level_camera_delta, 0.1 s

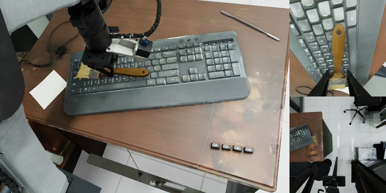R 328 251 109, 15 89 44, 94 2 -35, 93. L -172 498 367, -1 100 -1, -16 -1 -99, 40. Camera 550, -15 87 48, 99 17 0

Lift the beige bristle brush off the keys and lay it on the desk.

R500500500 L499513501499502501499
